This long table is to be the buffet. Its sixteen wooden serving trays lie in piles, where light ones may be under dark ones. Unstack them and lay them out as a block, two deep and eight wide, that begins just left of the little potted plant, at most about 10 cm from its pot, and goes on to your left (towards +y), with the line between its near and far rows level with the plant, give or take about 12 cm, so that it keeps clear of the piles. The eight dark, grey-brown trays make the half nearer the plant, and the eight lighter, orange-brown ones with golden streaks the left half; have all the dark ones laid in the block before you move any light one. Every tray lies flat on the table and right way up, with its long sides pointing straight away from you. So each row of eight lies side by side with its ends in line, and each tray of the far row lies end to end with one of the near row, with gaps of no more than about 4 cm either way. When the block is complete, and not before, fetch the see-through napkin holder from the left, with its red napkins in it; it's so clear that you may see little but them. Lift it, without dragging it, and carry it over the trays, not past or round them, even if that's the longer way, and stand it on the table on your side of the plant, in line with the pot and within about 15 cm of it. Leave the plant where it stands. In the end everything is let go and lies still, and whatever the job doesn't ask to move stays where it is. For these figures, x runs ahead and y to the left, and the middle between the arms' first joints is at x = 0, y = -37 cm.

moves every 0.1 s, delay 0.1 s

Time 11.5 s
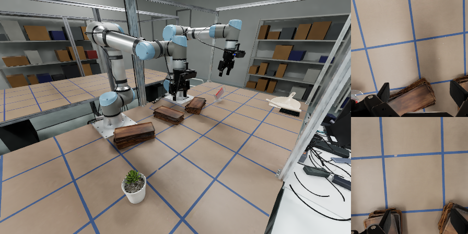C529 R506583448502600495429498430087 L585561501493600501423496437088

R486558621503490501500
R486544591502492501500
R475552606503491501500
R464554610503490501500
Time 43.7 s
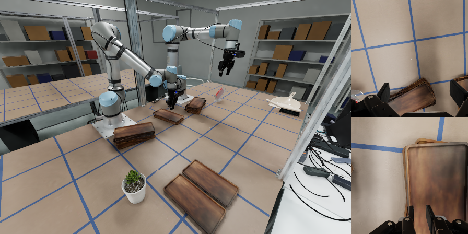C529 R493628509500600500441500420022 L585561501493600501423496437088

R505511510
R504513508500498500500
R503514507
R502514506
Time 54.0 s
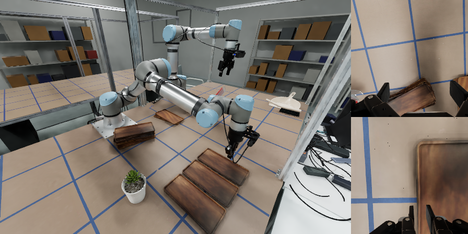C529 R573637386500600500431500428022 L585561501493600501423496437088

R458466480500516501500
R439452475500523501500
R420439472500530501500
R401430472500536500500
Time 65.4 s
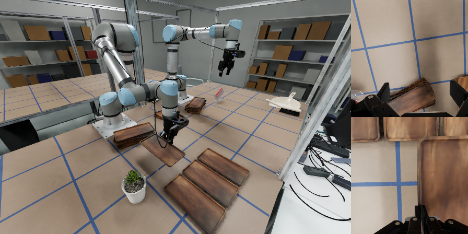C529 R493625396500600500431500428006 L585561501493600501423496437088

R487511488
R486512487
R485513487
R485514487
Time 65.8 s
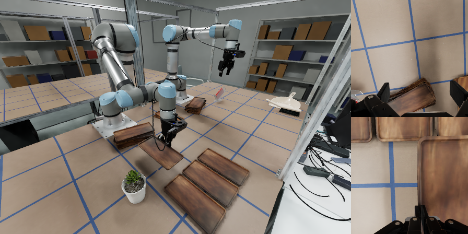C529 R491627393500600500431500428006 L585561501493600501423496437088

R485514487
R486515488
R486515488
R487516489
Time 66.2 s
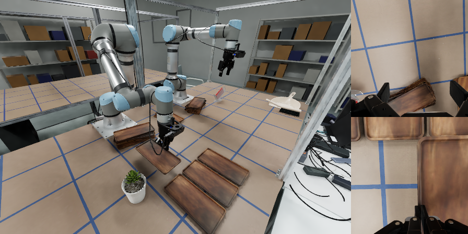C529 R488630390500600500431500428006 L585561501493600501423496437088

R488517489
R489519490
R490520491
R492516494
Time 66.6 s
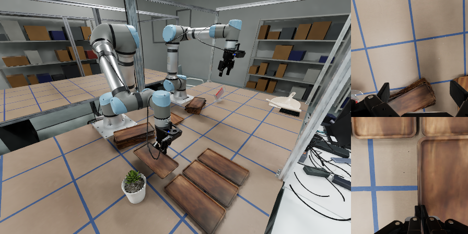C529 R485634387500600500431500428006 L585561501493600501423496437088

R494516496
R495515498
R496514499
R497514499
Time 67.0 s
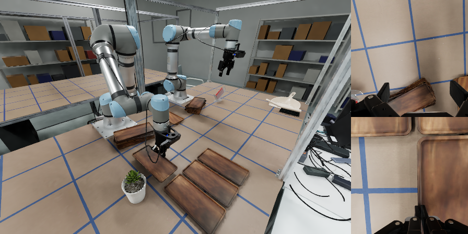C529 R484637386500600500431500428006 L585561501493600501423496437088

R498514500
R498512500
R499511500
R499510501
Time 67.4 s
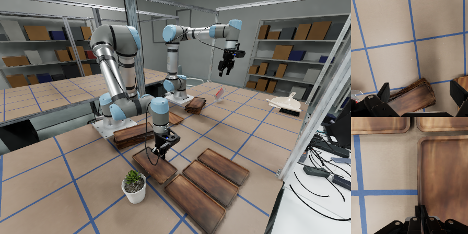C529 R483641386500600500431500428006 L585561501493600501423496437088

R499508501
R499507501
R499505501500500500516
R499504501500500500516
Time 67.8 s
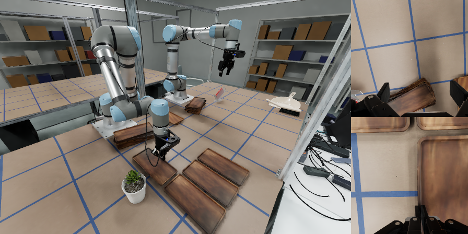C529 R483642385500600500431500428006 L585561501493600501423496437088

R499503501500500500516
R499502501500500500516
R498499501500500500512
R498497501
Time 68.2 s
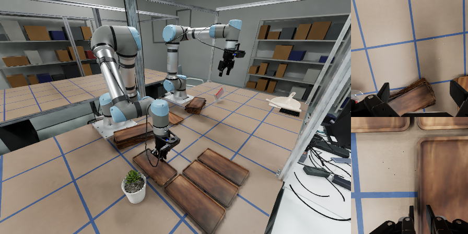C529 R483643385500600500431500428022 L585561501493600501423496437088

R499491501
R499485501
R499480500
R500482499
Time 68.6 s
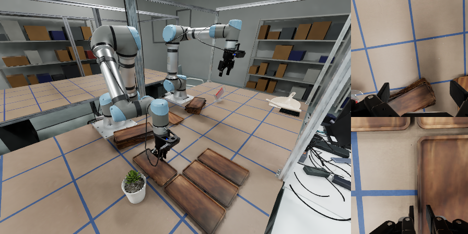C529 R483642386500600500431500428022 L585561501493600501423496437088

R500486499
R500491499
R500495500
R500497500
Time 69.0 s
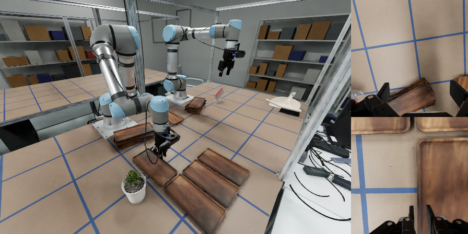C529 R483638386500600500431500428022 L585561501493600501423496437088

R500498500
hold
hold
hold
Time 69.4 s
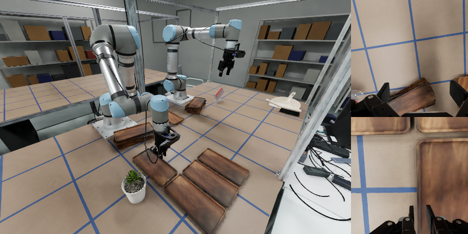C529 R483638386500600500431500428022 L585561501493600501423496437088

hold
R499500500
R496497501500503500500
R492492502500508500500
R487486504501513500500
R482480507501519501500
R477475509501524501500
R472470511501529500500
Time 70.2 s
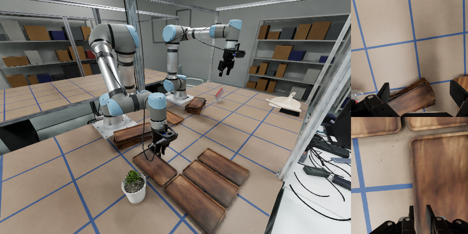C529 R480634386500600500424500435022 L585561501493600501423496437088

R468466514500534500500
R464463517500538500500
R461462520500542500500
R458461524500545500500
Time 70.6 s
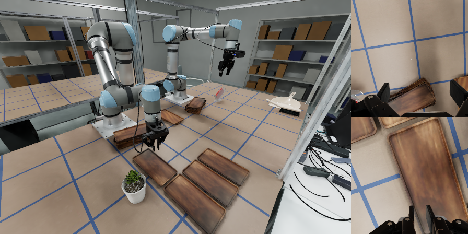C529 R473626389500600500409500458022 L585561501493600501423496437088

R456462527500547500500
R455463530501549500500
R455465533501551500500
R455467535501552500500
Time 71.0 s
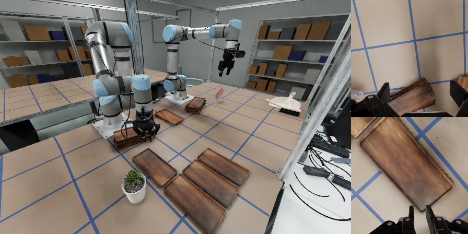C529 R463617395500600500400500495022 L585561501493600501423496437088

R456470537500552500500
R457473538500551500500
R459477539500550500500
R462481539500548500500
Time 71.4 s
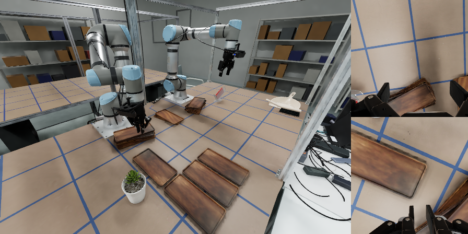C529 R452609403500600500407500538022 L585561501493600501423496437088

R465484538501546500500
R468487537501544500500
R471490535501541500500
R475493532501537500500
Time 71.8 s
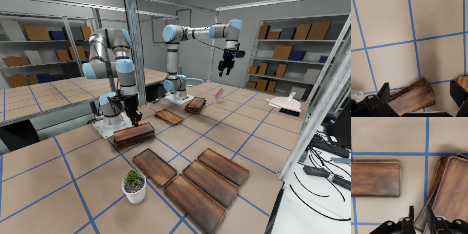C529 R443604412500600500429500571022 L585561501493600501423496437088

R478495528500532500500
R482497524500527501500
R486499520500522501500
R490500514500516501500
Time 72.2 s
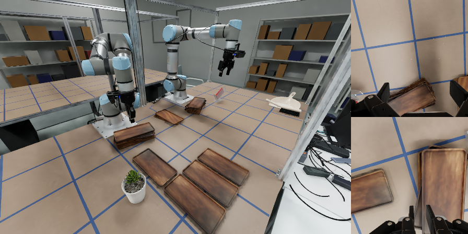C529 R438602418500600500452500588022 L585561501493600501423496437088

R493501510501510500500
R496501506501506500500
R498501503
R499501502
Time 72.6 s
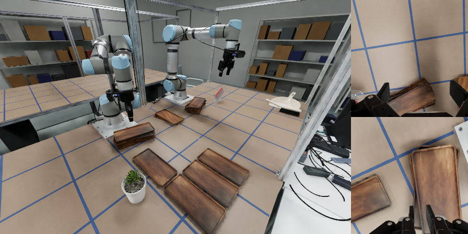C529 R436602421500600500461500592022 L585561501493600501423496437088

hold
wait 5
R501506500500498500500
R501511501500496500500
R501516501499495500500
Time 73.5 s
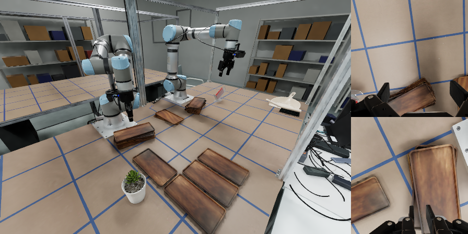C529 R436603421500600501462499592022 L585561501493600501423496437088

R502520501499494500500
R501522501499494500500
R501523501500494500500
R501523501500494500500
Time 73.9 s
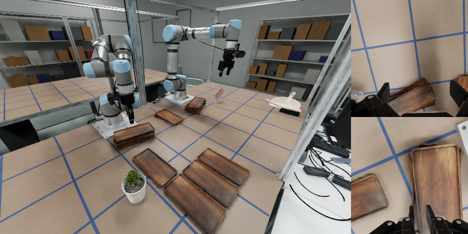C529 R436607422500600500458500591022 L585561501493600501423496437088

R501523501500495500500
R501523501500495500500
R501523501500495500500
R501523501500496500500
